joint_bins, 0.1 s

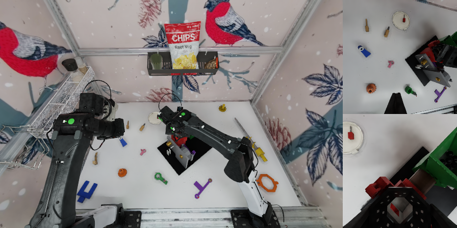R joints 48 130 126 -69 26 53, 390 22 143, 49 -7 -87, -15 -99 0, 79. L joints 0 75 94 -78 13 -8, 288 271 300, 49 -22 -84, 0 -97 25, 0. Camera -51 62 798, 65 0 -76, -1 -100 -1

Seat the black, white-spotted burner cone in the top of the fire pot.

128 127 126 129 128 128 224 128 128 128 128 128 128 0
